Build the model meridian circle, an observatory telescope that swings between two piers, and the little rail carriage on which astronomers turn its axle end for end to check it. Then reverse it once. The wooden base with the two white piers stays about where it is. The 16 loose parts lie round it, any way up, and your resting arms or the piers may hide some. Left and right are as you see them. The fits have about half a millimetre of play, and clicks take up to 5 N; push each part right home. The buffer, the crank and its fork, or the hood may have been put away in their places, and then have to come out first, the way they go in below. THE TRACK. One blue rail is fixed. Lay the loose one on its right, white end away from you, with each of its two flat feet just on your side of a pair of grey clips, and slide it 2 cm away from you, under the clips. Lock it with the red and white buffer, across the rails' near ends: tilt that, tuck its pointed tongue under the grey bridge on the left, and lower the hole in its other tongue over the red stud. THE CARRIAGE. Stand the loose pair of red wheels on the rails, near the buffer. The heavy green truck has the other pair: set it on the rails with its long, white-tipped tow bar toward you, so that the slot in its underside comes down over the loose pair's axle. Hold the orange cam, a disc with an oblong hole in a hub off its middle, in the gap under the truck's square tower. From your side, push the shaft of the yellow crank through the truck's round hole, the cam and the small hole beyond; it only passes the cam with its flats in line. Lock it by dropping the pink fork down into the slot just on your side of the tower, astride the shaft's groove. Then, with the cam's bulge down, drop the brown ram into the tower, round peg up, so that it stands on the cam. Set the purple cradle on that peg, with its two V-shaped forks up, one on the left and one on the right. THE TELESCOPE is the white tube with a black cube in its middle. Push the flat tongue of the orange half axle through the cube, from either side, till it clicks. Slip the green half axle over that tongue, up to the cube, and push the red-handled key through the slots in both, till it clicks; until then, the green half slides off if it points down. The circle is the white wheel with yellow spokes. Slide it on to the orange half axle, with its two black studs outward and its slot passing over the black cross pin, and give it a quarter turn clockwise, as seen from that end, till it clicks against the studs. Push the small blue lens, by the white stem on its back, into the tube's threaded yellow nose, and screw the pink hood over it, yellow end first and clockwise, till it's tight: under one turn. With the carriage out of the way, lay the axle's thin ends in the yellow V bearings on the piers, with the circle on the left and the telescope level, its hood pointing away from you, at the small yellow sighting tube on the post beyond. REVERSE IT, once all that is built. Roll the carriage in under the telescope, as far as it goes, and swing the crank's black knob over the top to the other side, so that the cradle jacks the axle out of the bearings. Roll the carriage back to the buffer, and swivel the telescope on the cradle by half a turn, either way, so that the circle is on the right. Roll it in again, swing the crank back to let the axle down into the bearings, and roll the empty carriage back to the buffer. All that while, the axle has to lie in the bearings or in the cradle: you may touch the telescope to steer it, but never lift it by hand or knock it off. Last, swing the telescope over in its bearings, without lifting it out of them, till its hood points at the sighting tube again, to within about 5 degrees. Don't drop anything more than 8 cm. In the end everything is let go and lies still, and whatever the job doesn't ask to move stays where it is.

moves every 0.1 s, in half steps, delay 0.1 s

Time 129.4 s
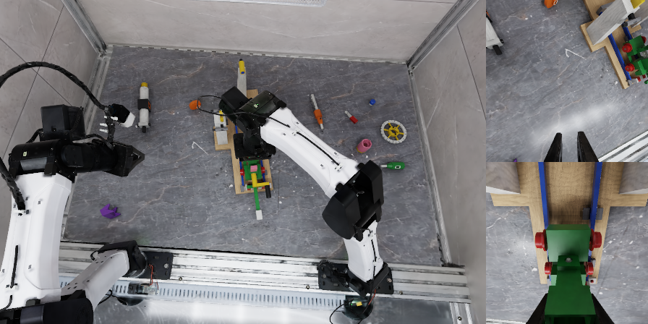C570 R506680318499600502599501512035 L436658311538586535590474466015

R502492500
R502492502
R500492504
R500492504
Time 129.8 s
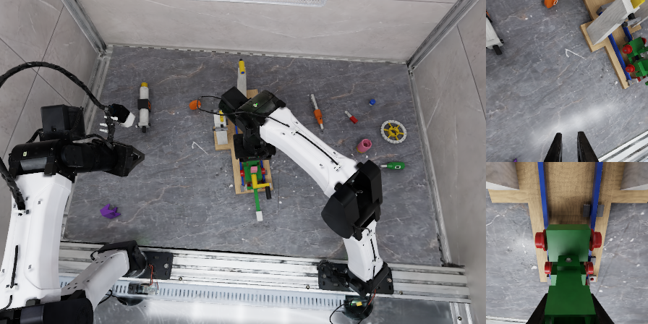C570 R506680318499600500599501512035 L436658311538586535590474466015

R500492504
R500492504
R502492504
R500492504
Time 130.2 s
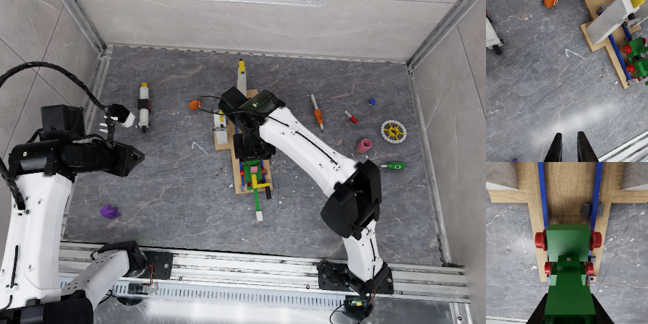C570 R506680318499600500599501512035 L436658311538586535590474466015

R500492504
R502492504
R502492504
R500492504
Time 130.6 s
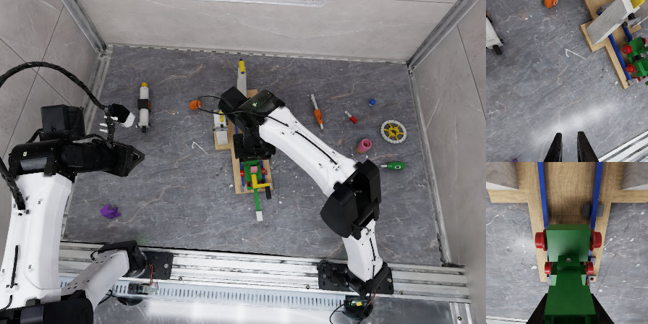C570 R506680318500600500599500512035 L436658311538586535590474466015

R502492504
R502490504
R502490504
R500490504
R500490504
R500492502
R500492502
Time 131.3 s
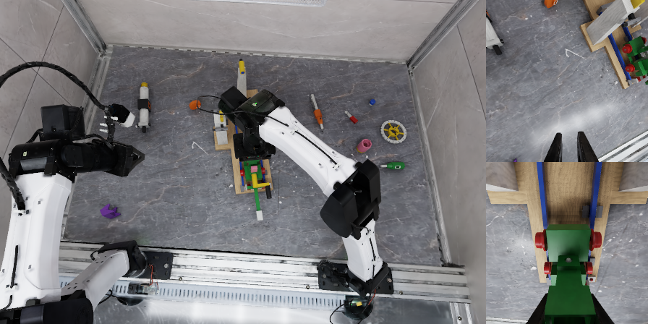C570 R506680318500600501599500512035 L436658311538586535590474466015

R500492500
R500492500
R500492500
R500492500
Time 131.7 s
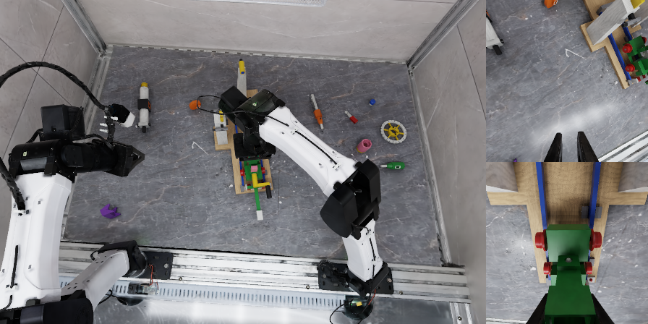C570 R506680318500600501599500512035 L436658311538586535590474466015

R498492500
R498492500
R498492498
R496494498
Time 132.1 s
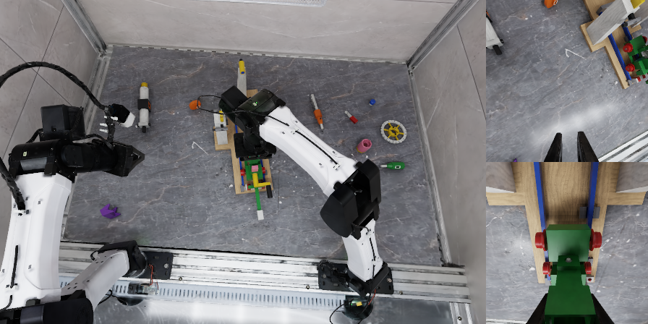C570 R506680318501600501599499512035 L436658311538586535590474466015

R496494498
R496494498
R496494498
R496494498
R496494498
R496494498
R496494500
R496494498
R496496498
R496496498
R498496500
R498496500
R498496500
R498496500
R498496500
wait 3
R498500498
R498502498500500502490
R500504498
R502506498
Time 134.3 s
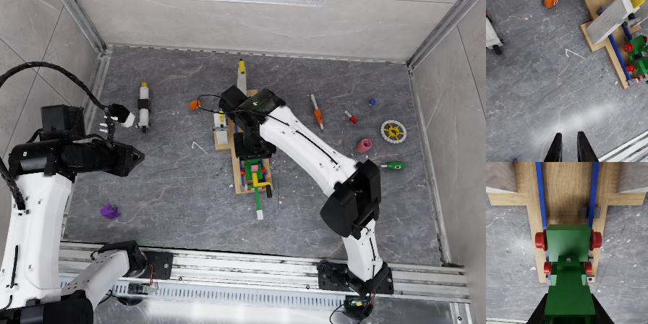C570 R506680318500600501599500512035 L436658311538586535590474466015

R500506496
R497506492
R497508490
R497508492
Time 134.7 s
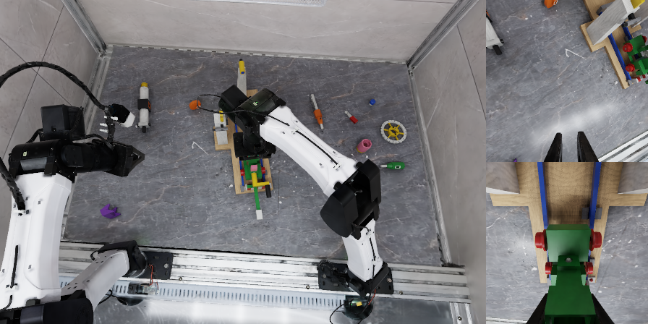C570 R506680319499600501599500512035 L436658311538586535590474466015

R500510496
R500510498
R502510500
R506510504
R506510502
R506508500
R504510496
R501510492
R501512492
R501512492
R502514494
R502516496
R502516496
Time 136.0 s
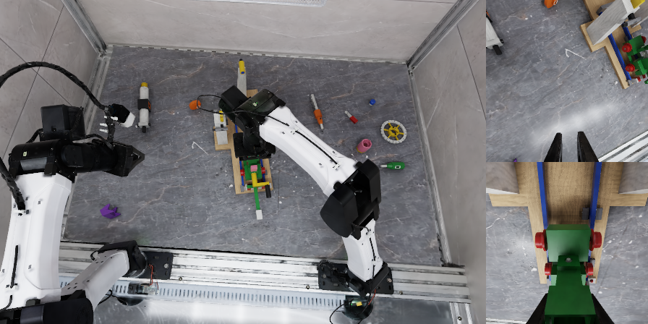C570 R506680319500600501599500512035 L436658311538586535590474466015

R502516496
R502516496
R502516496
R502516496
R502516494
R502516496
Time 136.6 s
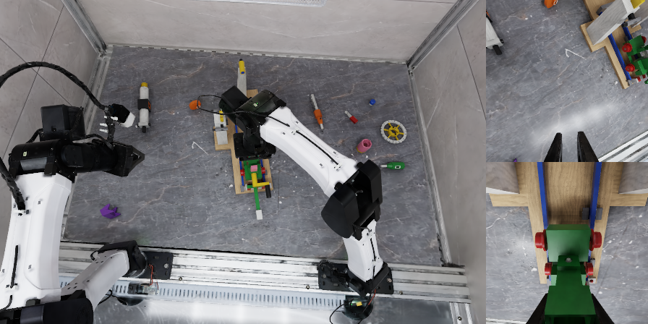C570 R506680318499600502599501512035 L436658311538586535590474466015

R502516498
R502516498
R502516498
R502514498
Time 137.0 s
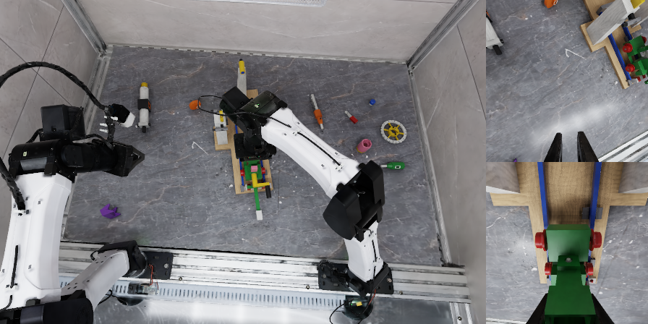C570 R506680318498600502599501512035 L436658311538586535590474466015

R502516500
R502514500
R502514498
R502514498
R500514498
R502514500
R502514500
R502514500
R500514498
R500512498
R502512498
R502512500
R502502500
R500490498
R500490498
R500490500
R500490500
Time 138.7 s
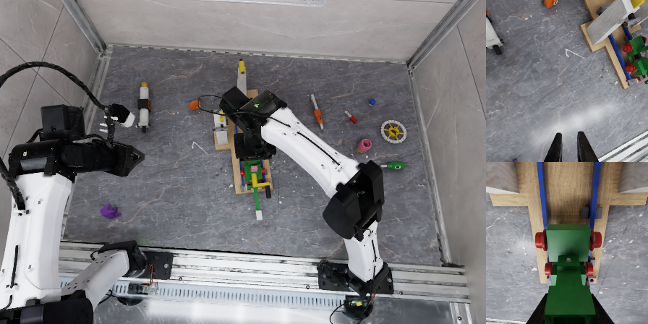C570 R506680318499600502599501511035 L436658311538586535590474466015

R500490500
R500490502
R498490502
R498490502
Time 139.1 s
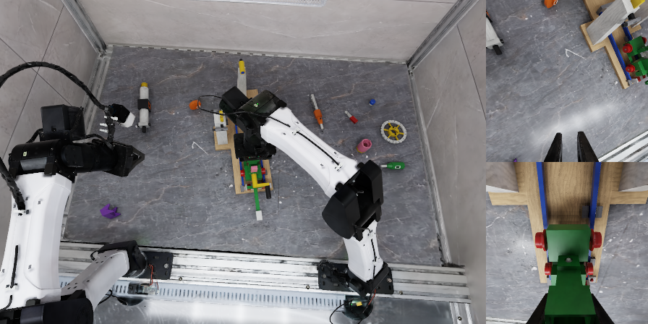C570 R506680318499600501599501511035 L436658311538586535590474466015

R498490502
R500490500
R498490500
R500490500
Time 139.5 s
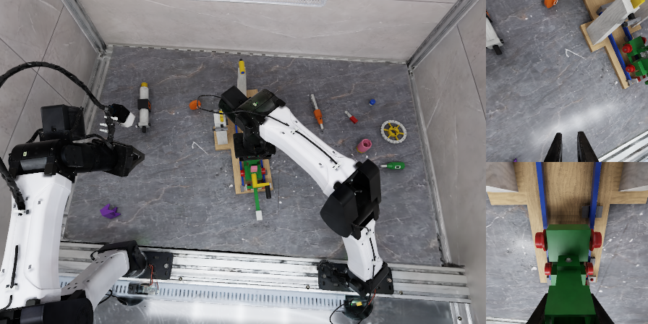C570 R506680318500600500599500511035 L436658311538586535590474466015

R498490500
R500490500
R500492502
R500496502
R502496502
R504498504
R504498500
R502500496
R498500494
R498502496
R498502498
R498502500
R500502502
R502504506
R505502508
R505502508
R502502502
R500502498
R500504498
R500506498
R500508498
R502512500
R502512500
R502512500
R502512500
R502512500
R502512500
R502512500
R500512500
R500512500
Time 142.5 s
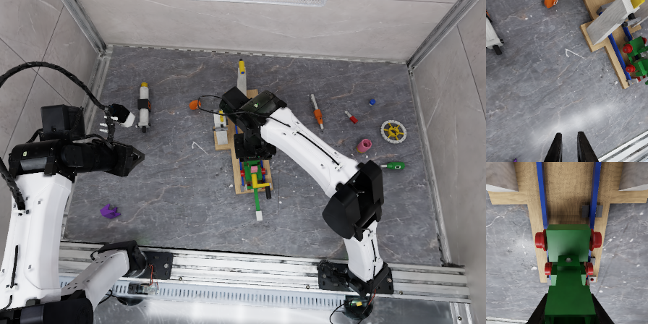C570 R506680318499600501599501511035 L436658311538586535590474466015

R500512502
R500512502
R500512502
R498512500
R498512500
R500512500
R500502502
R500492502
R500492500
R500492500
R500492500
R500492500
R500492500
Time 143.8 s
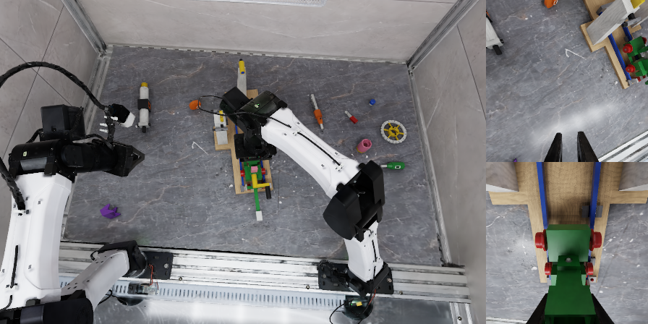C570 R506680318499600501599501511035 L436658311538586535590474466015

R500492500
R500492500
R500492500
R500492502
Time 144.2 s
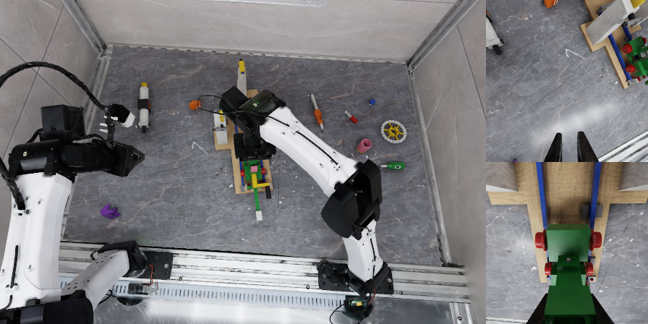C570 R506680318499600500599501511035 L436658311538586535590474466015

R500492502
R500492502
R500492502
R500492502
R500492502
R500492500
R500492500
R500492500
R500492502
R500492500
R500492500
R500494500
R500494500
R500494500
R500494500
R500494500
R500494500
R500494500
R500496500
R500496500
R500496500
R500496500
R500494502
R500494502
R500494500
hold
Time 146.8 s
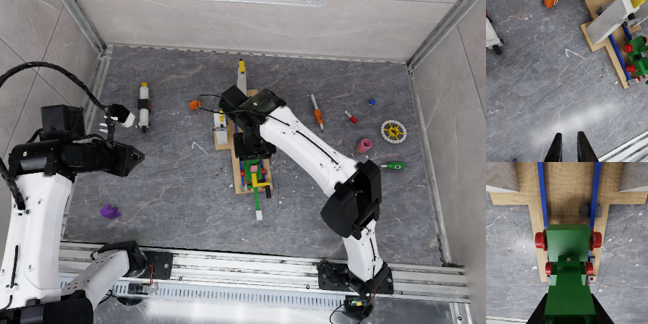C570 R506679318499600501599501512035 L436658311538586535590474466015

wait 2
R502500500
R502504500
R502504500
R502504498
R500506496
R498508496
R498508498
R498508500
R500508504
R503508508
R505508508
R504508506
R504508504
R506508502
R504508498
R500510496
R500510496
R500508498
R502512500
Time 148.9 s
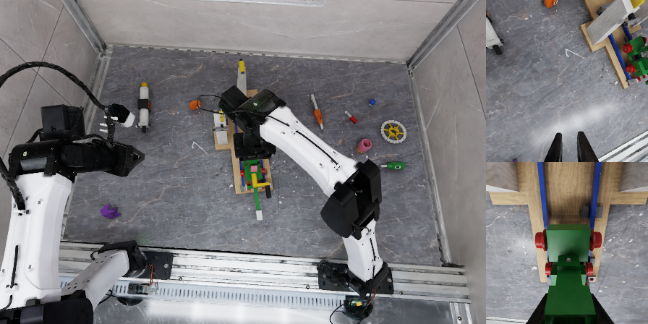C570 R506680318499600501599501512035 L436658311538586535590474466015

R502516500
R502516498
R502512498
R502514498
R502514498
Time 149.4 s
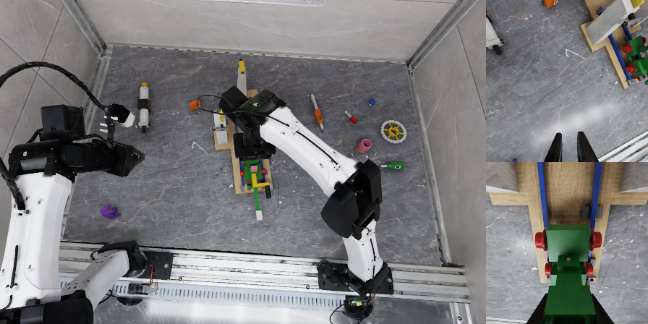C570 R506680318499600501599501512035 L436658311538586535590474466015

R502512498
R500514498
R500514498
R500512498
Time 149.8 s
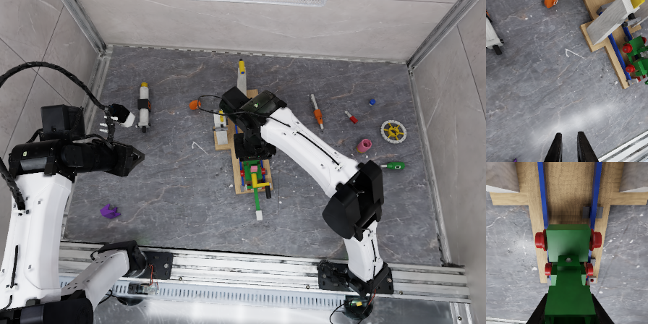C570 R506680318499600501599501512035 L436658311538586535590474466015

R502512500
R502512500
R500512500
R500512498
R500512498
R502502500
R502490500
R502490498
R500490500
R500490500
R500490500
R500490500
R500490500
R498490502
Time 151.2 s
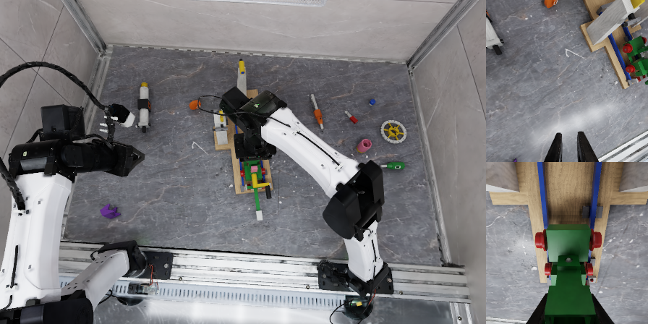C570 R506680318499600501599501512035 L436658311538586535590474466015

R498490502
R498490502
R498492502
R498492500
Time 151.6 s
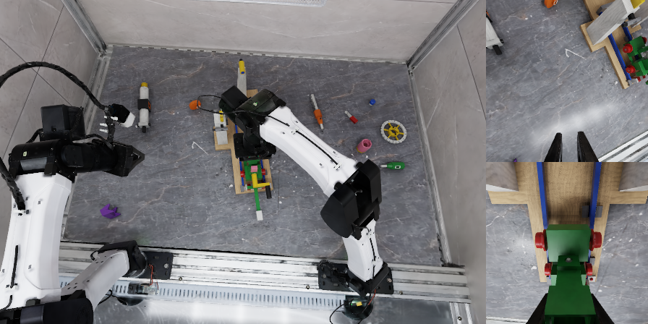C570 R506680318500600500599500512035 L436658311538586535590474466015

R498494502
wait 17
R500500500
R500502500
R500504500
R502506496
R502506496
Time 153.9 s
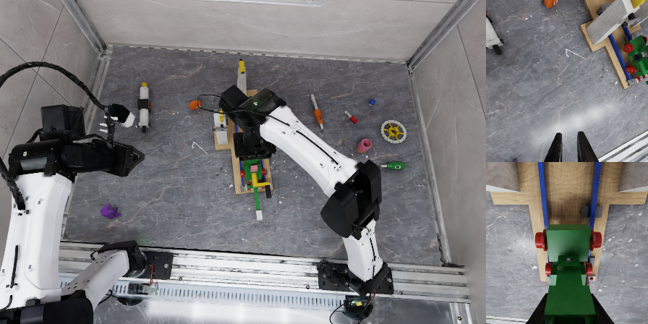C570 R506679318499600501599501512035 L436658311538586535590474466015

R502508494
R502508494
R502508496
R506508500
R508510503
R510508501
R510508501
R510508499
R512508495
R508510493
R505510492
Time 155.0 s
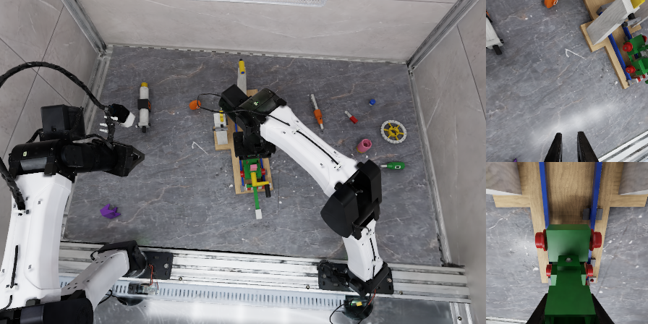C570 R505679319499600502599501512035 L436658311538586535590474466015

R505510492
R505510492
R506514494
R506518494
R506518494
R505516492
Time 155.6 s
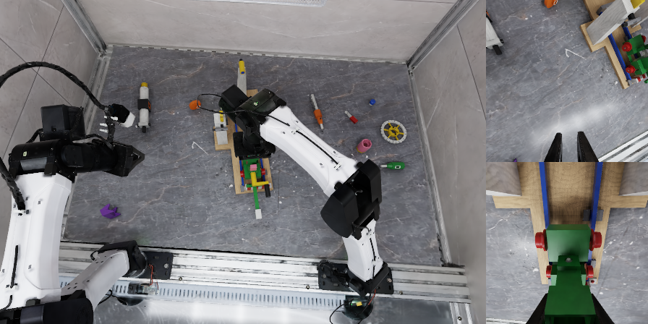C570 R505680319499600502599501512035 L436658311538586535590474466015

R503514492
R503512492
R503512492
R503512492
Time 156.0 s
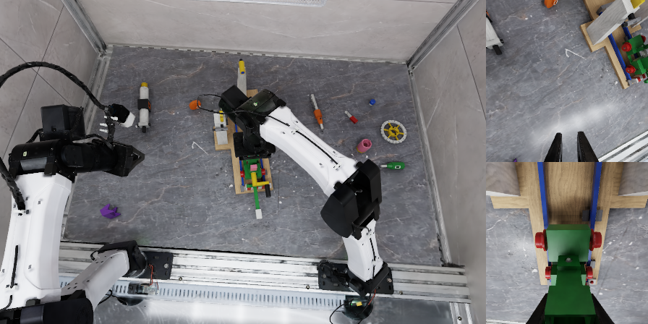C570 R506680319499600502599501512035 L436658311538586535590474466015

R504510494
R502502496
R502496496
R502496496
